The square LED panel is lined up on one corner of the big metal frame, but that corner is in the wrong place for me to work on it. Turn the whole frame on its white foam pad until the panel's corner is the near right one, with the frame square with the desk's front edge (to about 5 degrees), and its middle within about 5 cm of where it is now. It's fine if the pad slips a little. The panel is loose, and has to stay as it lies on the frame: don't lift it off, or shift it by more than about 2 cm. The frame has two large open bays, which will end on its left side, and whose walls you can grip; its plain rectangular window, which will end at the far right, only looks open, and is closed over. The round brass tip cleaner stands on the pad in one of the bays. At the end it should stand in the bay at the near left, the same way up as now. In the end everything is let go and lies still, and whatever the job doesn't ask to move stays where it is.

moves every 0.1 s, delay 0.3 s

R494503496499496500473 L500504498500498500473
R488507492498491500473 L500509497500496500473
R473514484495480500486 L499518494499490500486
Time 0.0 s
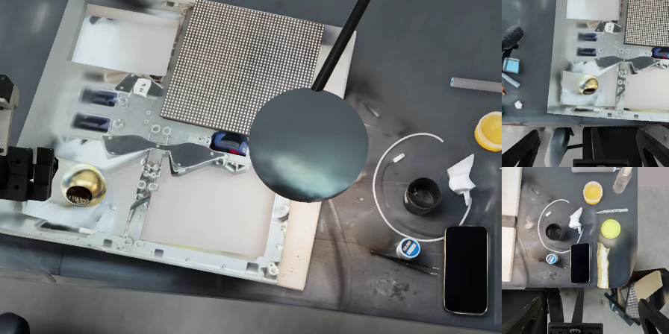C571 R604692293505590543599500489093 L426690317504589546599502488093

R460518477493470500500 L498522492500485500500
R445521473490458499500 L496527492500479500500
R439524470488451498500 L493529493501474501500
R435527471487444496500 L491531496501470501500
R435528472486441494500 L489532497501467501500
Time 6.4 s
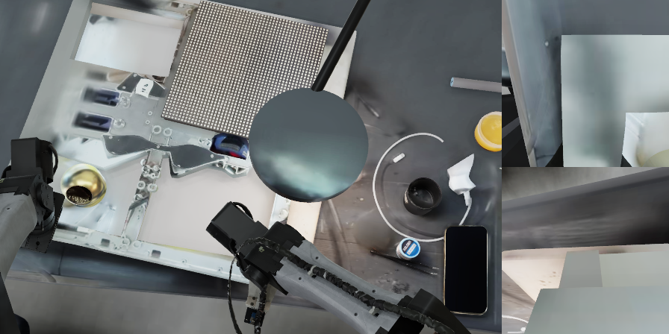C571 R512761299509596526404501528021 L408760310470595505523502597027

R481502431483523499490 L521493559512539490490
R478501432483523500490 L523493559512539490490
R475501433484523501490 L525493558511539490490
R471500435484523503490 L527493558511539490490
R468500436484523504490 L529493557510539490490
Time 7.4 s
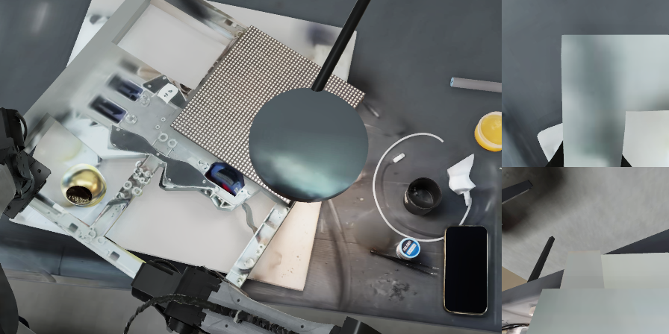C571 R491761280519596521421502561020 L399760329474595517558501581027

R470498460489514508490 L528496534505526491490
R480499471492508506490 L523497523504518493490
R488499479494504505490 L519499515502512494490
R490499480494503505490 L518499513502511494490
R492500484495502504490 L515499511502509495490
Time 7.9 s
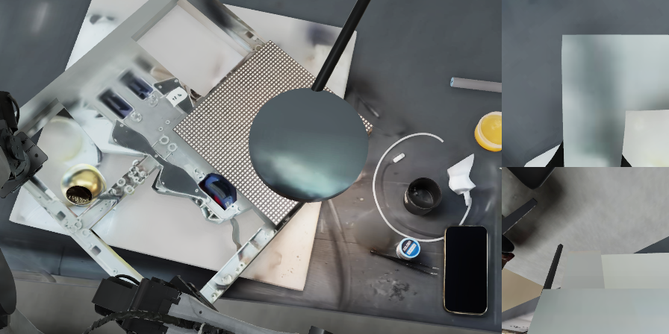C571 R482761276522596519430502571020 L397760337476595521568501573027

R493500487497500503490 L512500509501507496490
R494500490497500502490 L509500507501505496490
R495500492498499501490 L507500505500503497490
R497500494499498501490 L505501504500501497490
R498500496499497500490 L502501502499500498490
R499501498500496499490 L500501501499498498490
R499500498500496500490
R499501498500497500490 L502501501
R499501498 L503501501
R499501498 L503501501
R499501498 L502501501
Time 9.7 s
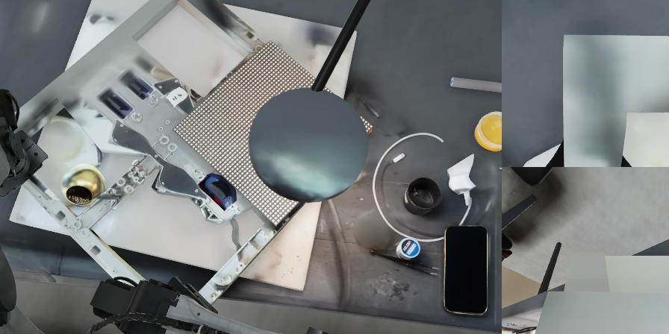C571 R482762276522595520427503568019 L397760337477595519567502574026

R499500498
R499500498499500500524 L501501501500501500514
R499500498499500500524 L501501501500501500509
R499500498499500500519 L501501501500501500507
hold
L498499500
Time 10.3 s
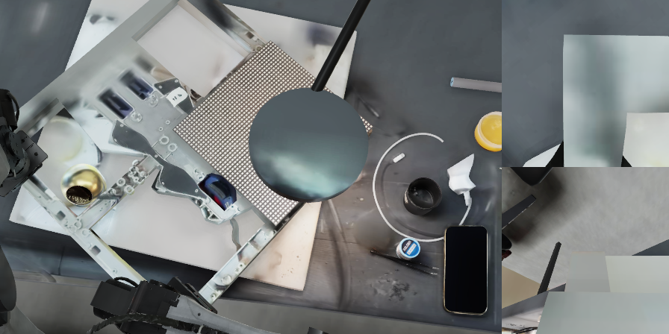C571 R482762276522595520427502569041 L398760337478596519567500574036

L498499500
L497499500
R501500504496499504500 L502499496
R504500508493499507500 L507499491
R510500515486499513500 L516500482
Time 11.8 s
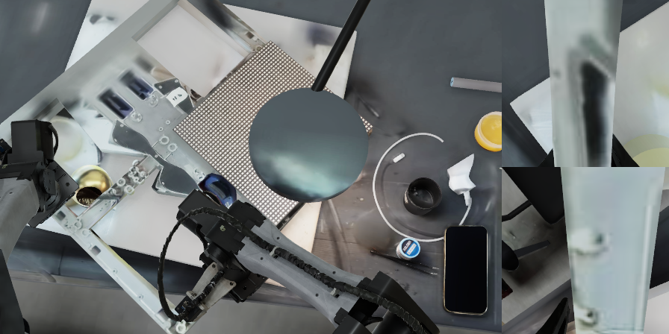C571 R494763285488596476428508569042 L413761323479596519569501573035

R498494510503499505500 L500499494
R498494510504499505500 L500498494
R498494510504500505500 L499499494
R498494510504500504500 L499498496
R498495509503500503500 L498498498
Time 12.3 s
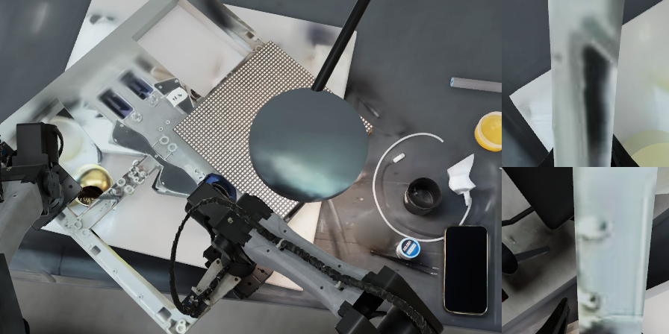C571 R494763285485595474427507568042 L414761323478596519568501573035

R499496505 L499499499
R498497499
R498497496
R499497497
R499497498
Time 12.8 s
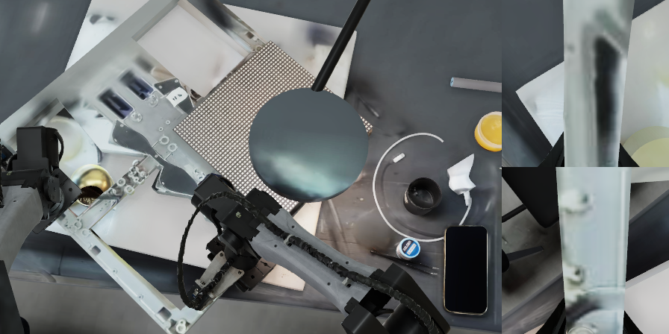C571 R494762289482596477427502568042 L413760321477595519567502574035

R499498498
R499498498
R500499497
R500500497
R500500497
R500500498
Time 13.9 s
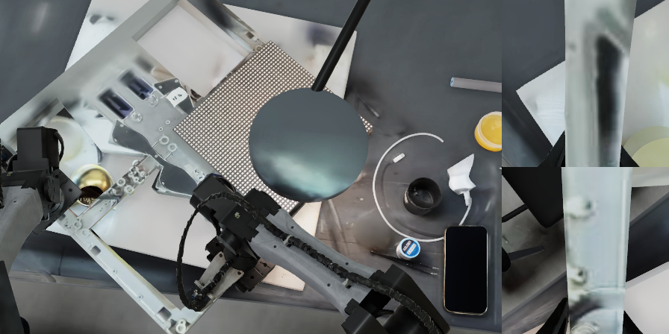C571 R494761288482596477426503568042 L413760321477595519567502574035

R501500499500501499481 L498500498499500500475
R502500498499501499482 L498500497499500500475
R502500498499502499482 L498500497499500500475
R502500498499502499482 L499500498
R500499494497503499490 L503499502500504499490
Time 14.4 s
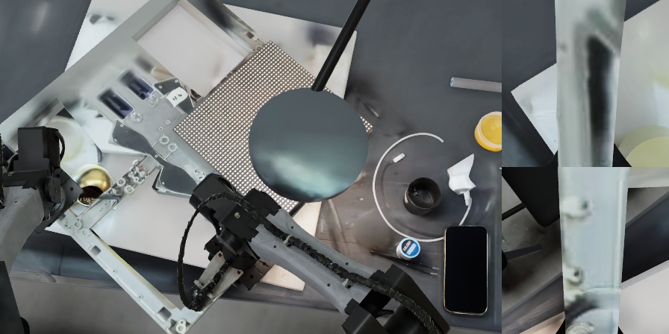C571 R493761289481596478426501567019 L414760322478595520568500574026

R498499489494505500490 L506498508502507499490
R494497481490508501490 L512495517506512497490
R490495473486511502490 L518492524508518496490
R486494467483514502490 L521490530510522495490
R483492462480516502490 L524487536512526495490
R478492461481518502490 L522487540513528495490
R474492462481519503490 L522488543512529494490
R470492463482519503490 L522488546512531494490
R468492465482520504490 L523487548511532493490
R465492468483520505490 L524488551511533493490
R463492472484520505490 L525488552511533493490
R461491476484519506490 L525488552511533493490
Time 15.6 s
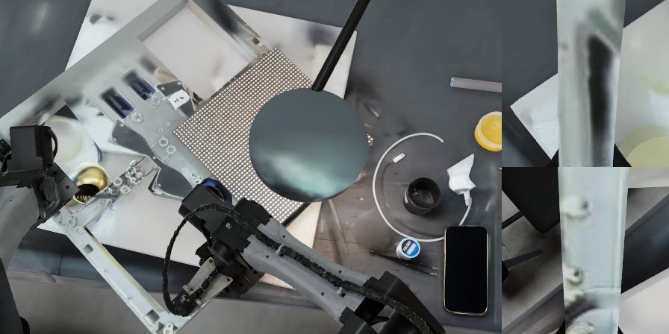C571 R489761286480596479430501572019 L412760324479595523572499569026

R460491479485519506490 L526488552511533493490
R459491482486519507490 L527488552511533493490
R458491483487520508490 L529488551511533493490
R456490486488520508490 L529488551511534493490
R455490488489520509490 L530488551511534493490
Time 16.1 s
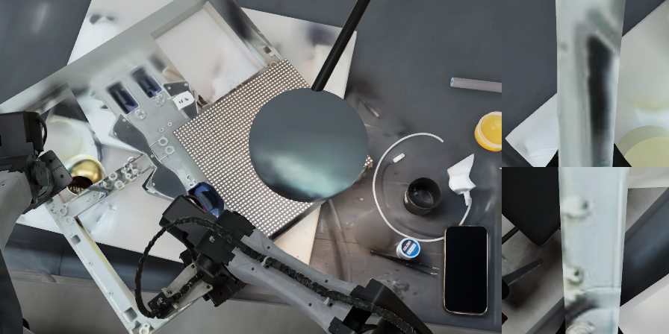C571 R481761284477596482440501580019 L409760332482595525580500559026

R453490492490521509490 L530489551511534493490
R453490495491521510490 L531489550510534493490
R454490497492521510490 L531489550510534493490
R453490499492522510490 L532489549510534493490
R453489502493522510490 L532490547509534494490
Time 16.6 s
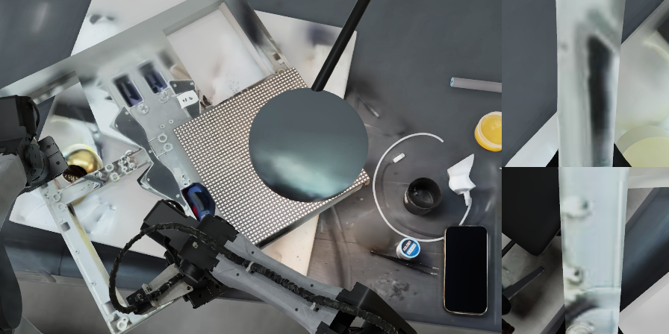C571 R473761284475596484449501586019 L407760339485595527586499550026

R452489504494522510490 L531490547509534494490
R453489505495522511490 L532490545509533494490
R455489507495522511490 L532490542508532494490
R468492505496516508490 L524493529505524495490
R478495504497512506490 L517496519503517496490
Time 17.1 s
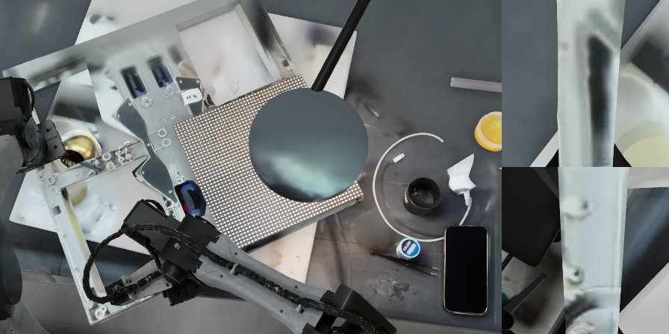C571 R467761286474596487458501591019 L406760347487595530591499541026

R486497502498508504490 L513498511501512497490
R491498502498506502490 L509499507500509498490
R494499502498505501490 L506500505499506498490
R495500502499504501490 L503500503499504499490
R497501502499503500490 L501501502498503499490
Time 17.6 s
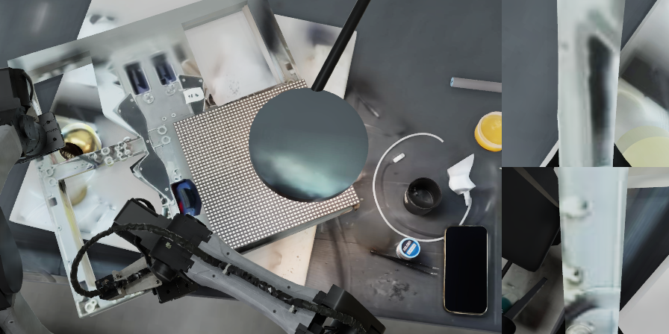C571 R464761287473596488462501592019 L406760351489595530593499537026

R499501502499502500490 L499501500498501499490
R501502502499501499490 L497502499497500500490
R501502502 L498502499
R501502502499501499516 L499502499
R501502502499501499516 L499502499
R501502502498501503514 L499502499
R497505503497500508500 L499502499
R496504502494500516500 L499502499
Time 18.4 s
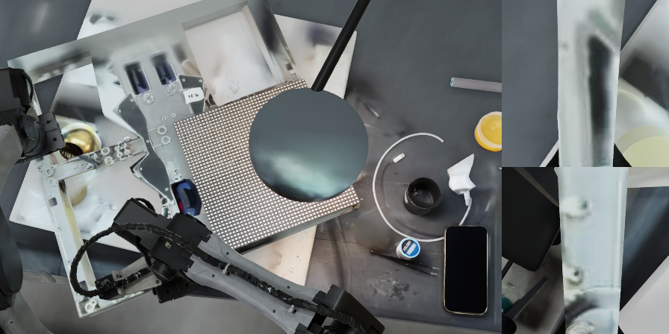C571 R464761287474596487462502593026 L406760351489595530593499537026

R491497503492500523500
R490494503490499528500
R489493502489498530500
R488493501491498529500
R487493501492498527500
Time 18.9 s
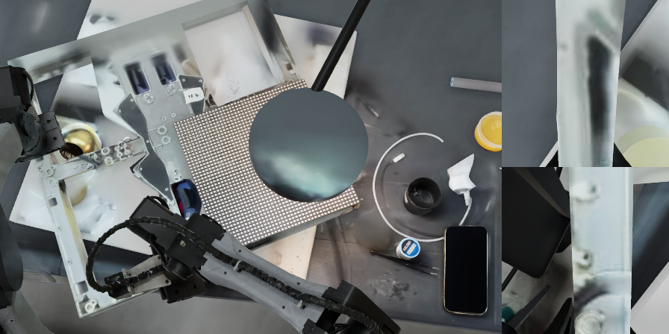C571 R466762286464592482464504593034 L406760351488595529593500537026

R489497502495498519500
R492501502497499513500
R494503502499499508500
R496504503500499506500
R498505504500500504500
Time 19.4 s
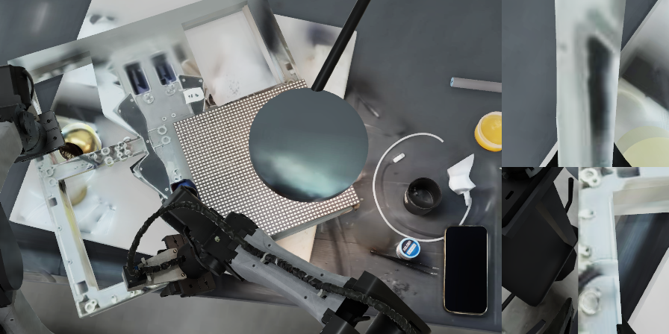C571 R464759285441576473463504593034 L406760351488595528593500537026

R498505504501499504500
R499505504501500503500
R499504504
R500504503
R501504503
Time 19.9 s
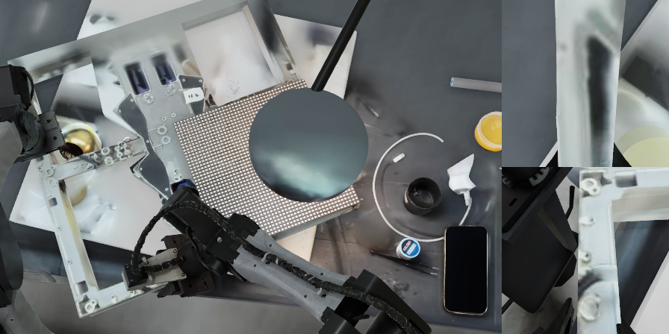C571 R463759285438573472462504593034 L406760351488595528593500537026

R502504502
R502504502
R502504502
R502504501
R502503501
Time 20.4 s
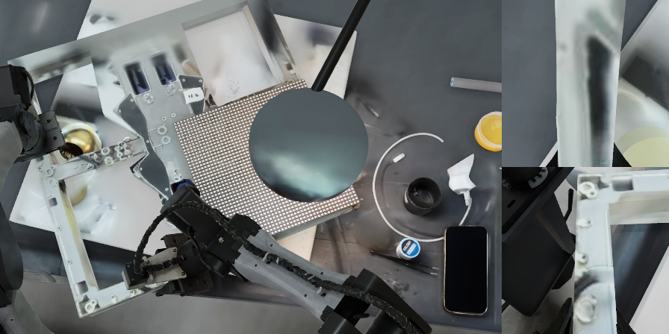C571 R462759285436572472462502592034 L406760351488595528593500537026

R502503501
R502503501
R502503501
R502503501
R502503501500500499466
R502503501500500499466
R502502499499500499482
R502503499499500498482
R502502499499500499482
R500500499498502500490 L505499503501504499490
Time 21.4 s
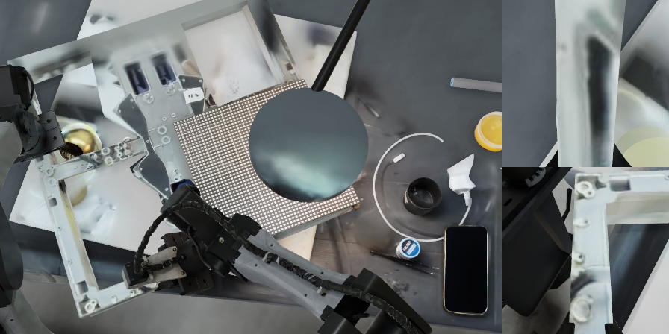C571 R462759286436572473462501592019 L406760351489595528593500537026

R497498499498503500490 L510498506502507498490
R494496500498506501490 L518495512505513497490
R491495500497508501490 L526493517507519495490
R488494501497511502490 L532491522508524494490
R484493502496513502490 L537490525509528494490
R478492505496516502490 L537490531509530494490
R474492508496518502490 L536490535509531494490
R469492514497522503490 L536490541510532494490
R466492516497523503490 L537490543510533494490
R465491519497524503490 L538490544510534494490
R464491522497525503490 L540490545510534494490
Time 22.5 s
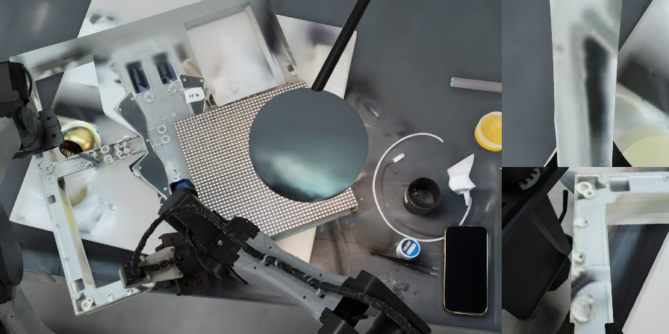C571 R460759287434572476465499594019 L406760353490596528595500533027

R465491525497526503490 L541490545510534494490
R466492527497527503490 L542490544510534494490
R468492529498528503490 L543490543510534494490
R469492532498528503490 L545490542509534494490
R470492534498529503490 L546490542509534495490
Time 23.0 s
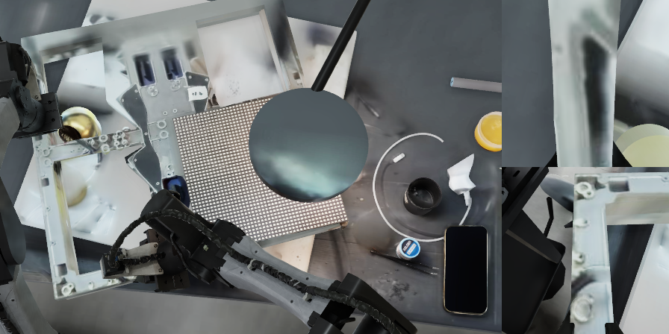C571 R452759290432572485477498597019 L406760362494596529598499521027

R471493537498530503490 L547490542509534495490
R473493538499531503490 L549490541509534495490
R475493540499532504490 L550489541509534496490
R476494542499533504490 L551489541509534496490
R476494543499534504490 L552489541509534496490
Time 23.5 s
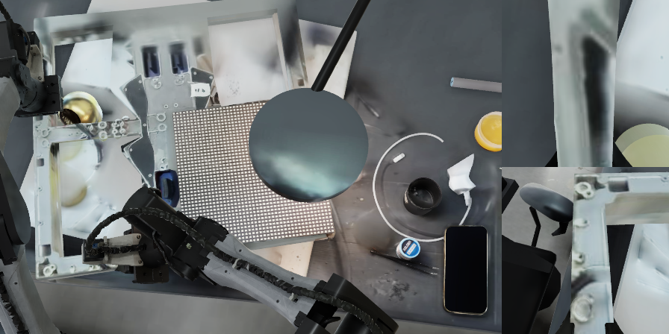C571 R445759295431572493488498599019 L407760372498595530600499510027

R476494545499534504490 L553489541510535496490
R477494546499535504490 L553489540510535496490
R479495545499535504490 L553489538509534497490
R482495546499535504490 L554488536509534497490
R488497533499527503490 L544492525507526498490
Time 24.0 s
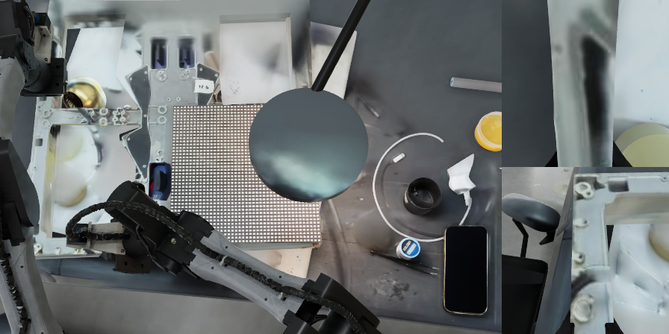C571 R438759301430572500499498600019 L409760382502595530600498498027

R492499522498521502490 L536495517505519499490
R495500515498517501490 L531496511504515499490
R495500515498516501490 L530497511504514499490
R495500511498514501490 L526498509503511500490
R495501508498512501490 L523499507502509500490
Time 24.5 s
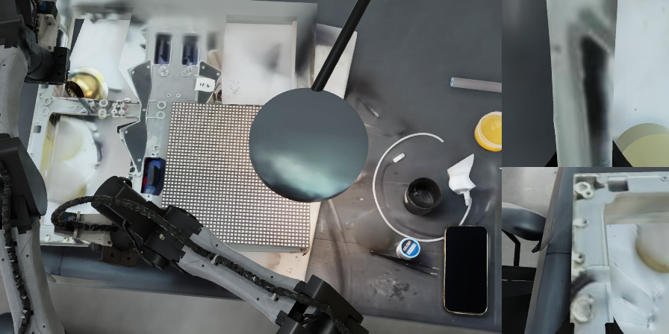C571 R434759305431572505505499600020 L410760387504595530600499492027

R495501506497511501490 L520500506502508500490
R495501503497509501490 L518501505501506501490
R495502501497508500490 L516501504500505501490
R495502499497506500490 L513502503500503501490
R495503497497505500490 L511503503500502502490
R495503497497505500490 L512502504
R495503497497505500490 L514502504
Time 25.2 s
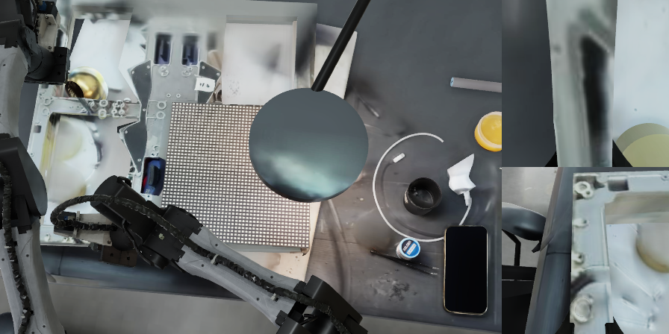C571 R434759305431572504505499600020 L410760387504595530600499492027

R495503497497505500490 L514502504500503501490
R495503497497505500490 L514502504500503501490
R495503497497505500490 L514502504500503501490
R495503497497505500490 L514502504500503501490
R496503497497505500490 L511502503
R497502499497505500490 L510502503
R497503500497506500490 L510502503
R497503500497505500490 L510502503
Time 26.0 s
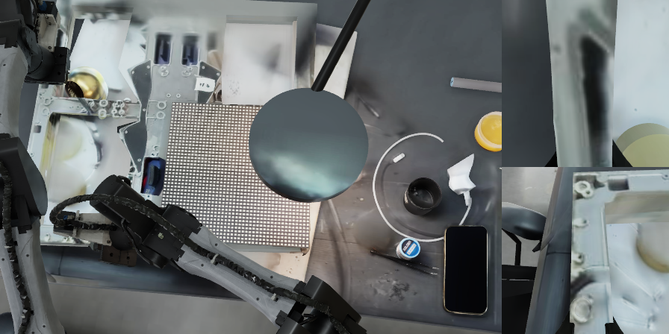C571 R434759305431573504505499600019 L410760387504595530600499492027

R497502500498505501490 L510502502
R497502501498505501490 L509502502
R497502501498505501490 L509502502
R497502501498505501490 L508502502
R497502501498505501490 L508502501
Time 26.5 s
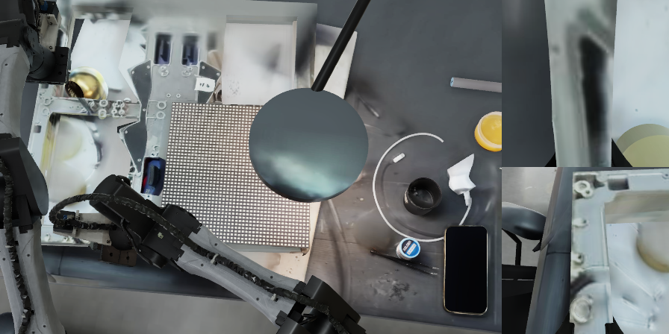C571 R434759305432573504505500600019 L410760387502596529600501492027

R497502501498505501490 L508502501
R497502501498505501490 L508502501
R497502501498505501490 L508502501
R497502501498505501490 L508502501
R497502500498505501490 L508502501
R497502501498505501490 L508502501
R497502501498505501490 L508502501
R497502501498505501490 L507502501
R499501505498505501490 L510499504502502498490
R500499509499505501490 L511497507504502497490
R499497517500511503490 L521493514507509496490
R499495526500517504490 L531488520510515495490
R498494531501521505490 L538485524512520494490
R498493536501525506490 L544482528514524494490
R496493535501524506490 L545482529514524494490
R495493535501524505490 L544483529513524494490
R494493534501523505490 L541483527512523494490
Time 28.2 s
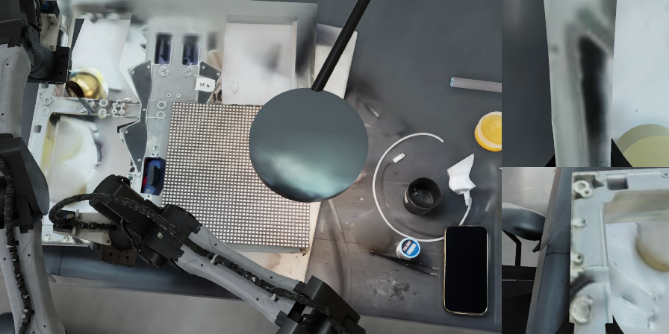C571 R434759305432573505507500600020 L410760388501595530600501491027

R493493534501523505490 L540484525511523494490
R494494533501522505490 L537484522510522494490
R494494533501521505490 L536484521510521494490
R495496523501515504490 L524488513506514495490
R496497514501509503490 L515491507504509496490
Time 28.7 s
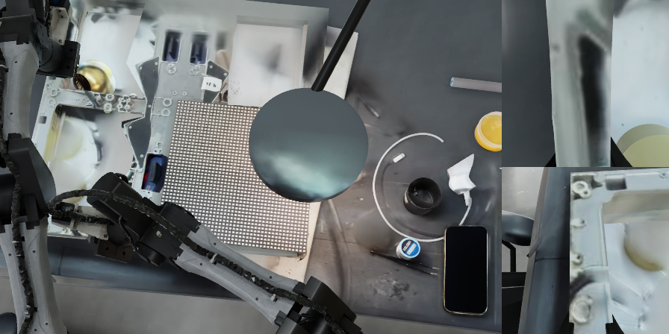C571 R433759308432573509513500599020 L414760392504595532599501485027

R497499508501505502490 L508494502502505496490
R497499509500505502490 L507494501501504496490
R498499506500502502490 L503496498500501497490
R498500503500500501490 L499497496499499497490
R498500500500499501490 L496498494498497497490
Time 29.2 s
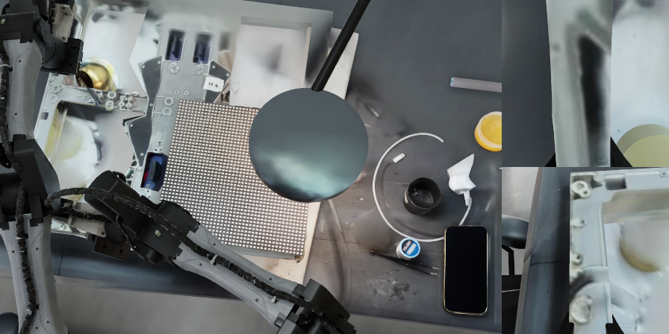C571 R432759309432573510516500599020 L415760393504594533599502483027

R498500498500497501490 L494499493498496498490
R498501496500496501490 L492499492497494498490
R498501494499495501490 L490500491497493498490
R498501492499493501490 L487501490496491499490
R498501491499492500490 L486501489496491499490
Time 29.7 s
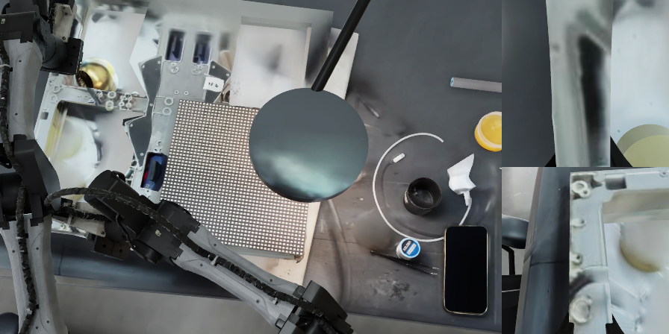C571 R432759309432573510516501599020 L415760393504594533599502483027

R498501491499493500490 L486501489496491499490
R498501491499493500490 L486501489496491499490
R498501491499493500490 L486501489496491499490
R498501491499493500490 L486501489496491499490
R498501491499493500490 L487502489496491498490
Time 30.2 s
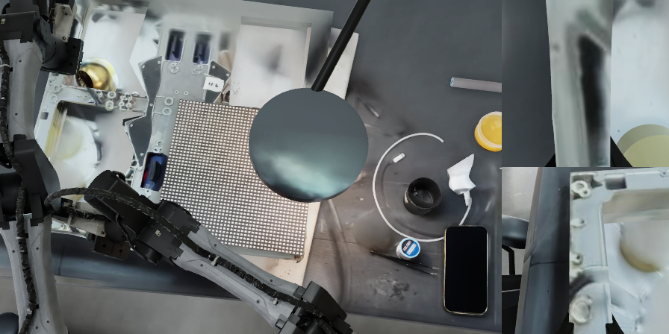C571 R432759309432573510516501599020 L415760393504594533599502483027

R498501492499493500490 L488502490496491498490
R498501492500493500490 L488502490496492498490
R498501493499494500490 L492501490496493499490
R498501493499494500490 L492501491496495499490
R499501493499494500490 L492501491497496499490
R499501493499495500490 L493501491497497499490
R499501493499495500490 L493501491497497500490
